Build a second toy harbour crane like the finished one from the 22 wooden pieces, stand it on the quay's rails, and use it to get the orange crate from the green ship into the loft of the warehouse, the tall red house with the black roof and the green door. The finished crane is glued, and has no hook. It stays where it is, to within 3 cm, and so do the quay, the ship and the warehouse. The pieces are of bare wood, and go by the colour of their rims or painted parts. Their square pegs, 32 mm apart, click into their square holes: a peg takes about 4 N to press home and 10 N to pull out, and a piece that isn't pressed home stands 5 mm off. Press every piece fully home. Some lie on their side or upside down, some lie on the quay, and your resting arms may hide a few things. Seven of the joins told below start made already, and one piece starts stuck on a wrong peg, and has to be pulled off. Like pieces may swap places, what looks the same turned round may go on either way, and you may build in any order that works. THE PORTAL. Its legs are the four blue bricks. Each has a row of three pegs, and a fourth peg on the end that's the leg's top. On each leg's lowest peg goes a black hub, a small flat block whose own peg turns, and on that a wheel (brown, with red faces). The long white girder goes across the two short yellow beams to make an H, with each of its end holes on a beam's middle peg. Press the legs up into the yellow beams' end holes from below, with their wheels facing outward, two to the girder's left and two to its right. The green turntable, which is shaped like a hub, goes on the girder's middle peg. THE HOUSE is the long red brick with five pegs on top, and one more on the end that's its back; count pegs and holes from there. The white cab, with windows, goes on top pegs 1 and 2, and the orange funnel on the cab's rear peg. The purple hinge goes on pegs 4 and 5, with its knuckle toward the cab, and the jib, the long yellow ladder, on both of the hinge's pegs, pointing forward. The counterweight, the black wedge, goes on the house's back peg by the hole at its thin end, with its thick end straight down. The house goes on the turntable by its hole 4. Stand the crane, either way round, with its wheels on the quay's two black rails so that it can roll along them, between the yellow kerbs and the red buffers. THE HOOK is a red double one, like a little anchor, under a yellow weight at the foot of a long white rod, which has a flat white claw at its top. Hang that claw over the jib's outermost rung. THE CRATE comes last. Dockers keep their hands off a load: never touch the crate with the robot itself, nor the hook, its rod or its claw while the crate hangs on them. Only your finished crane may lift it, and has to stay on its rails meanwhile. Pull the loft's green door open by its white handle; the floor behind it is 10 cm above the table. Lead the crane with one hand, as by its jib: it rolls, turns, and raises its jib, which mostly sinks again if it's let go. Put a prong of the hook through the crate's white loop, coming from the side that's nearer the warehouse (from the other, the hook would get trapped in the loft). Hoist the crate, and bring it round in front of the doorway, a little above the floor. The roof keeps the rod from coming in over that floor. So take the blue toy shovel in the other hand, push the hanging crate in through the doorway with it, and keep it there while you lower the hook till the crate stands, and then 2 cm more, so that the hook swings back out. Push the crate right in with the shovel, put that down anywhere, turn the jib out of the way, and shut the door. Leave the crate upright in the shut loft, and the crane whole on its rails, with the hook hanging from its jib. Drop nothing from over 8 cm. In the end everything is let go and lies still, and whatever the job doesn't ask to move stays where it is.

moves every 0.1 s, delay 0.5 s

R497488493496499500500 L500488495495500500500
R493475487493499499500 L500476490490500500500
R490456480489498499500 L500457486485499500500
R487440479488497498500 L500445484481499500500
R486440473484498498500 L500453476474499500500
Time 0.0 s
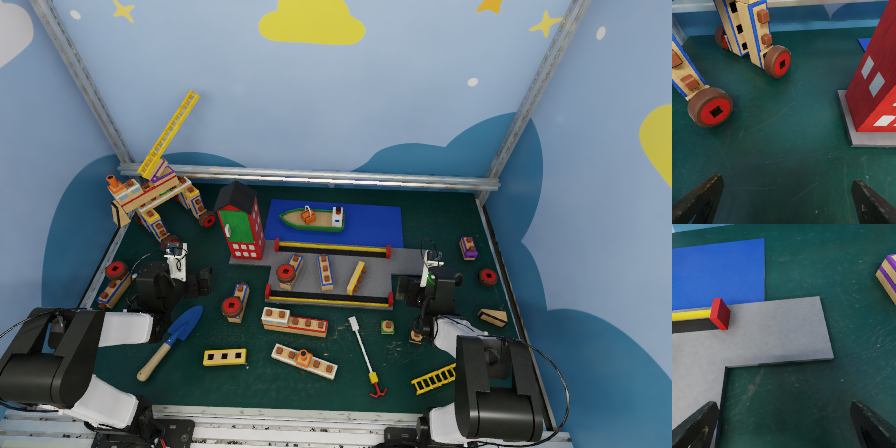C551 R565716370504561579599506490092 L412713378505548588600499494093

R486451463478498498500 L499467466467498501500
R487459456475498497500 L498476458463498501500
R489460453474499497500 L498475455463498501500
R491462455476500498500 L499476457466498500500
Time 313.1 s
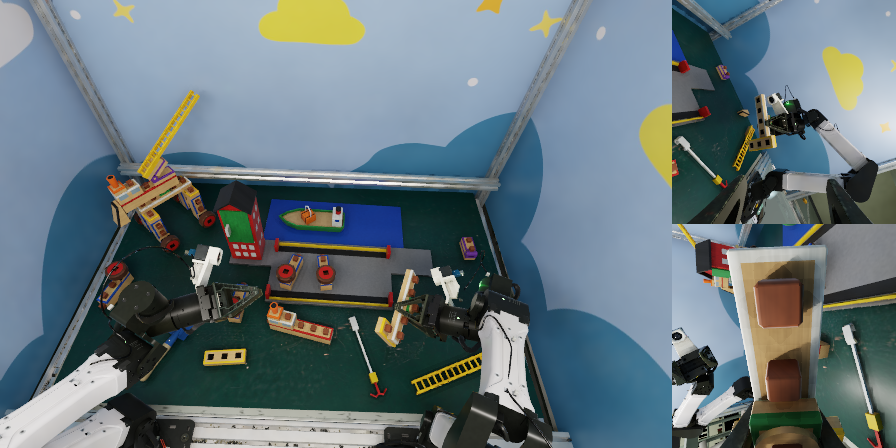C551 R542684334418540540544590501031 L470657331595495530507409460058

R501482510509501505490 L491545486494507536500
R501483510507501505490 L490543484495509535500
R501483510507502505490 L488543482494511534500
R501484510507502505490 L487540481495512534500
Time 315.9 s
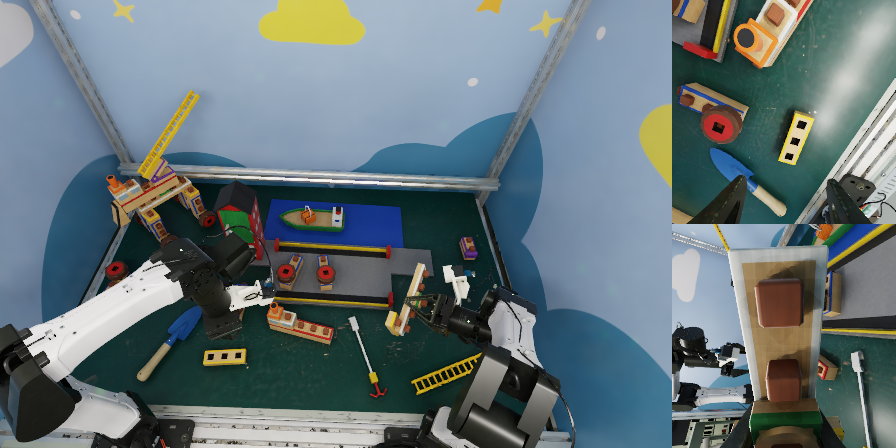C551 R546684337414522546532593516031 L452691329508600503536500407058

R501495504 L476523481491508514500
R501495504 L477524479490506513500
R501495504 L479520478489504512500
R501495503 L481518478489503511500
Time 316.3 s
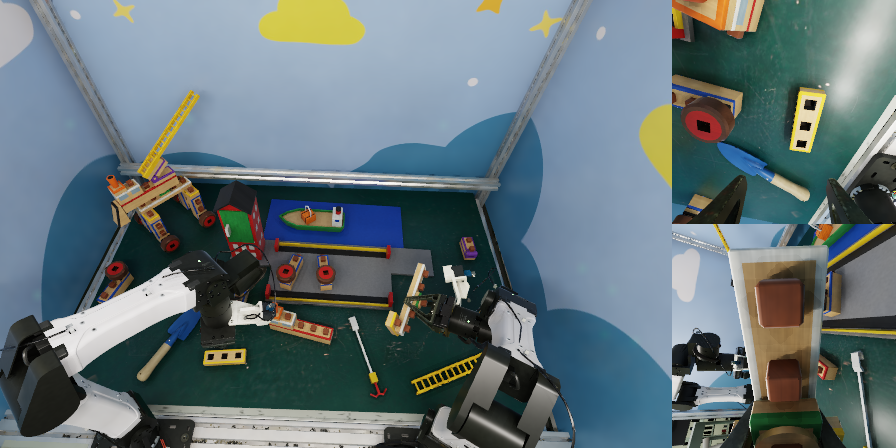C551 R546684337414522546532593516031 L445700327489599503517505402058

R501495503 L482516478489503511500
R501495503 L481516476488503511500
R501495503 L481516476488503511500
R501495503 L481516475488503510500
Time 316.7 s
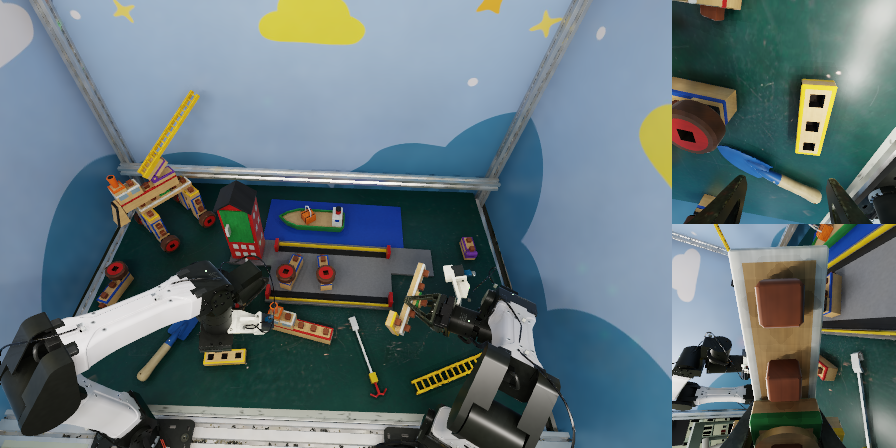C551 R546683338414522546532593516031 L443705327484598506511508401058

R501496502 L480516475488503510500
R501498501 L481513475488502510500
R501498501 L481509475488502511500
R500498501 L481507475487502511500
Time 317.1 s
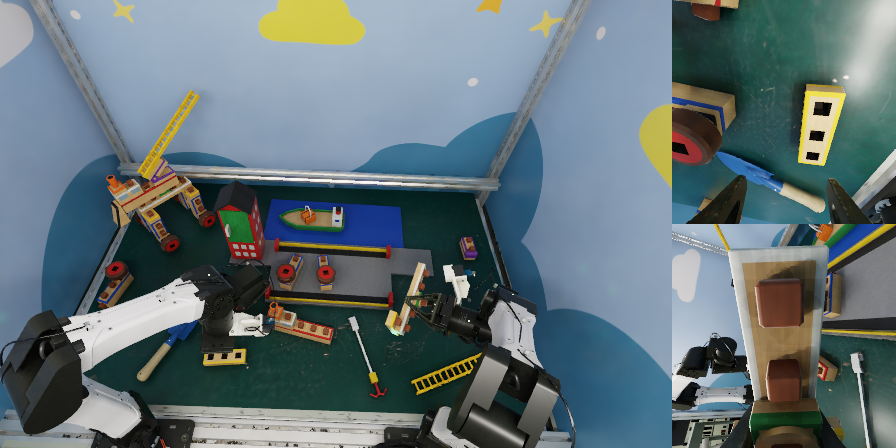C551 R546683338414522547532593516031 L443709328483598507511509401058

R500498501 L480507475487502511500
R500498501 L480506474487502511500
R500498501 L480506474487502511500
R500498501 L480506474487502511500
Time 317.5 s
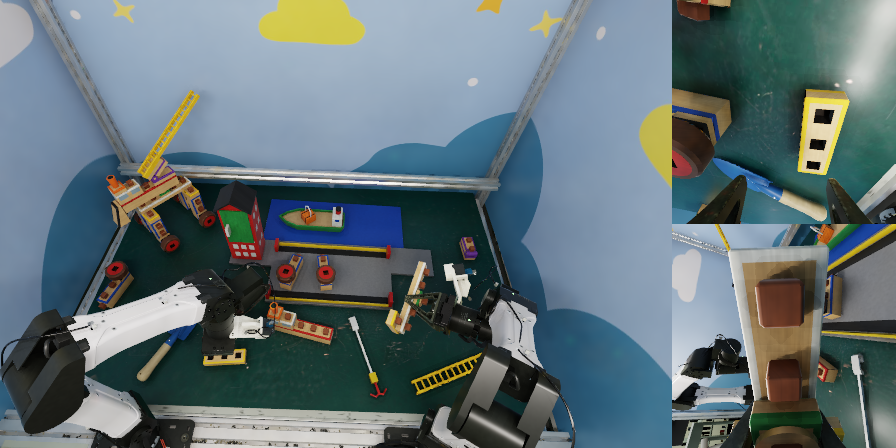C551 R546683338414521547533593517031 L443711328484598508510510401058

R500498501 L480506474487502511500
R500498501 L480505474487502511500
R500498501 L480506474487502511500
R500498501 L480506474487502511500
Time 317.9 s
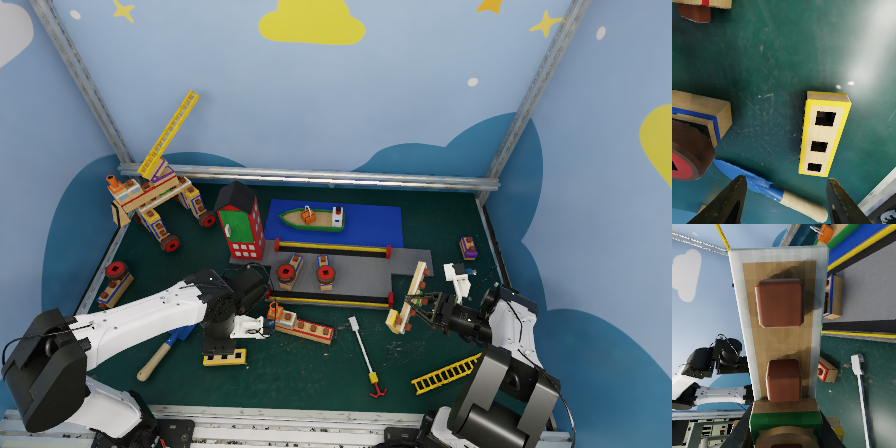C551 R546683338414521547532593517031 L443712328484598508510510401058

R500498501 L480505474487502511500
R500498501 L480505474487502511500
R500498501 L480506474487502511500
R500500500500500500490 L500500500500500500500
hold
L498500497
L492500488495501504500
L483502477489502509500
L472505462482502515500
L466505455479503517500
L468505457480502516500
L471505463482502514500
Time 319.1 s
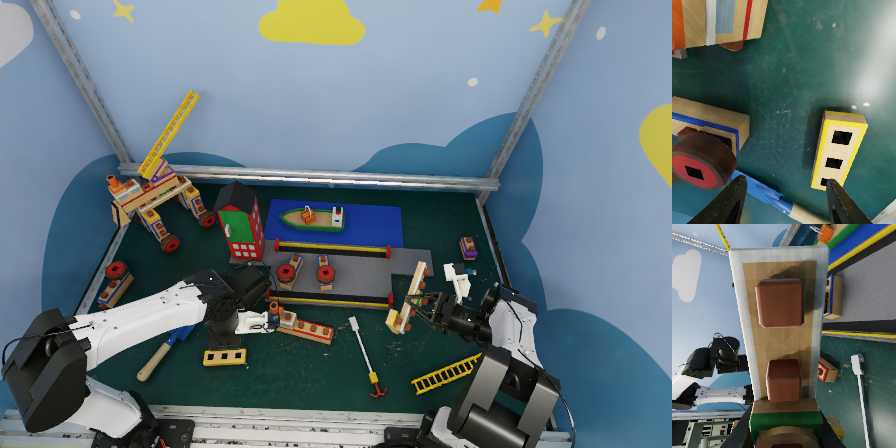C551 R546683338414521547532593517031 L446712331489598514511515402058

L475505467484502513500
L477505469485502512500
L478505469485502512500
L478505470485502511500
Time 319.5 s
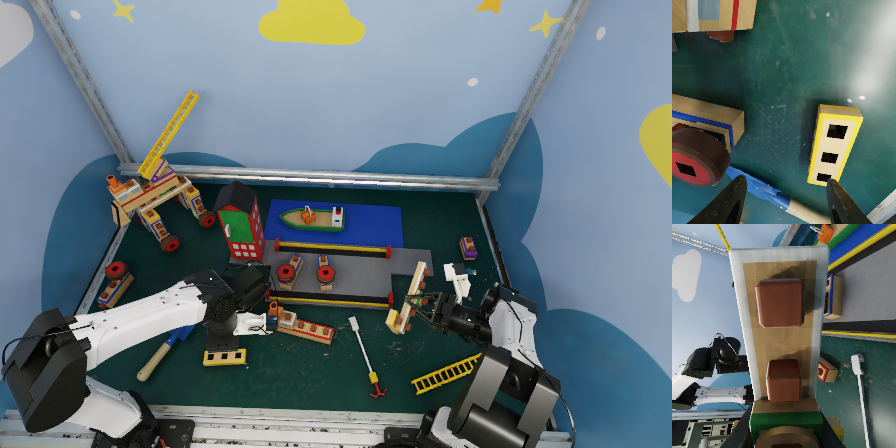C551 R546683338414521547532593517031 L445712330486598511510513401058

L478505470485502511500
L478505471486502511500
L479505470486502511500
L479505470486502511500
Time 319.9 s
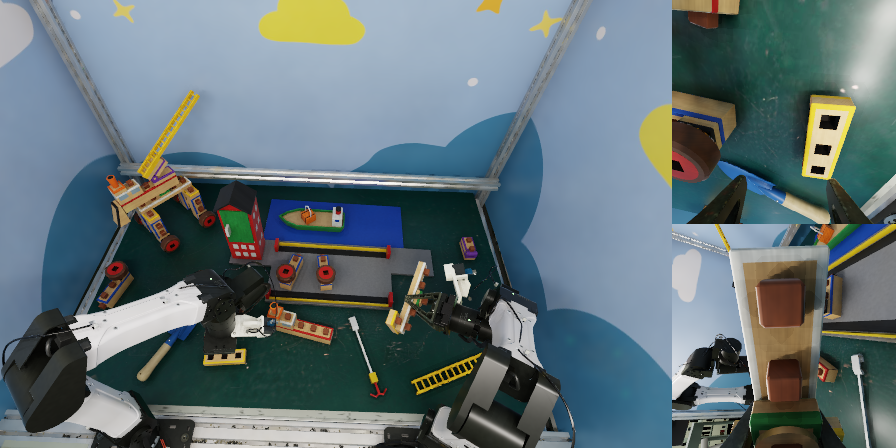C551 R546683338414521547532593517031 L443712329484598509510511401058

L478505471486501511500
L478505471486501511500
L478505471486501511500
L478505470486501511500
L478505470486502511500
L480505472486501511500
L482504474487501510500
L483503475488501509500
L483502476488501509500
L483502476488501509500
L483502476488501509500
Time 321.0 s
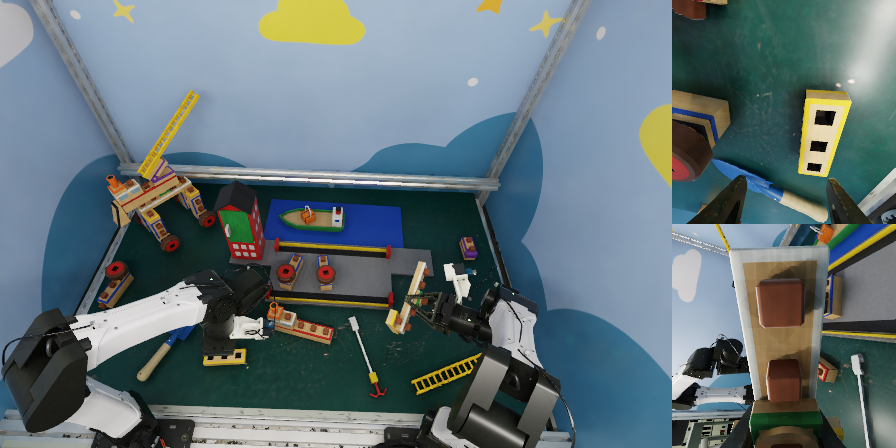C551 R546683338414521547532593517031 L442712328483598508509509401058

L483502476488501509500
L484502476488501508500
L485502478489501508500
L487501481491501506500
L488500483492501506500
L489500484493501505500
